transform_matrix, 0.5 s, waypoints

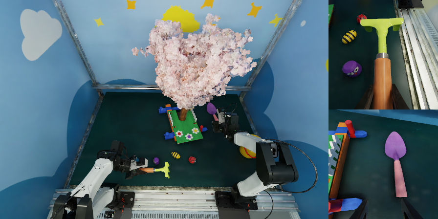R 422 -282 83, 78 7 -63, 13 -99 6, 47. L 120 155 80, 0 -83 -55, -100 0 1, 22. Camera -126 62 870, 64 0 -77, 1 -100 1
right matrix: 0.617 0.133 0.776 0.422 0.129 -0.989 0.067 -0.282 0.776 0.059 -0.628 0.083; gripper: 0.047
left matrix: 0.012 -1.000 -0.004 0.120 -0.555 -0.003 -0.832 0.155 0.832 0.012 -0.555 0.080; gripper: 0.022

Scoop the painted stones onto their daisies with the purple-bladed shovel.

right matrix: 0.589 0.164 0.791 0.448 0.154 -0.984 0.089 -0.306 0.793 0.070 -0.605 0.064; gripper: 0.048
left matrix: 0.012 -1.000 -0.004 0.121 -0.555 -0.003 -0.832 0.155 0.832 0.012 -0.555 0.080; gripper: 0.000
